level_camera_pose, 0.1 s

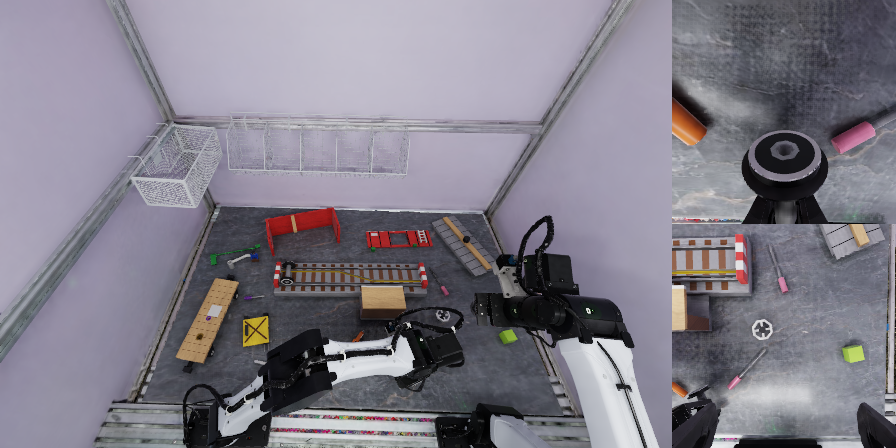R 373 621 267, 1 90 43, 100 0 -2, 92. L 208 822 179, 19 98 9, 91 -21 37, 15. Camera 859, 1 77 64, 100 -1 0
R593655317501590543600500498092 L552705295519598509591479537015

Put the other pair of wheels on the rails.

L554700295524597510589474537000
